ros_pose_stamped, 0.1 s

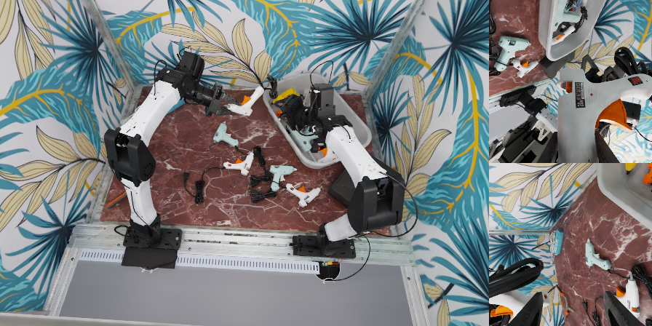R 404 -126 260, 61 62 -50, -20 -50 -85, 58. L 369 26 302, -4 -90 -44, 56 -38 74, 29. Camera -188 -31 951, 48 2 -88, 5 -100 0
right_pose: {position: {x: 0.4043, y: -0.1262, z: 0.2602}, orientation: {x: -0.832, y: 0.243, z: -0.237, w: 0.439}}
right_gripper: {position: 0.0579}
left_pose: {position: {x: 0.3686, y: 0.0261, z: 0.3017}, orientation: {x: 0.814, y: 0.237, z: -0.168, w: 0.502}}
left_gripper: {position: 0.0292}

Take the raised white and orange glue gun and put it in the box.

right_pose: {position: {x: 0.3609, y: -0.0858, z: 0.3331}, orientation: {x: -0.785, y: 0.169, z: -0.256, w: 0.538}}
right_gripper: {position: 0.0588}
left_pose: {position: {x: 0.3165, y: 0.0427, z: 0.3385}, orientation: {x: 0.721, y: 0.361, z: -0.338, w: 0.486}}
left_gripper: {position: 0.0000}
